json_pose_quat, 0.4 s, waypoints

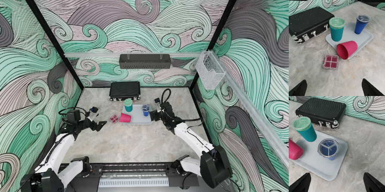R 342 -148 182, 74 33 -58, 41 -91 0, 88. L 286 232 172, 63 -55 -55, -65 -76 1, 92. Camera -122 -56 898, 64 -2 -77, -1 -100 1
{"right": {"position": [0.342, -0.148, 0.182], "rotation": [0.095, -0.870, -0.188, -0.447], "gripper": 0.088}, "left": {"position": [0.286, 0.232, 0.172], "rotation": [0.170, 0.826, -0.303, 0.444], "gripper": 0.092}}

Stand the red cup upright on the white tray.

{"right": {"position": [0.343, -0.148, 0.182], "rotation": [0.098, -0.869, -0.189, -0.447], "gripper": 0.089}, "left": {"position": [0.308, 0.211, 0.170], "rotation": [0.224, 0.780, -0.432, 0.393], "gripper": 0.093}}
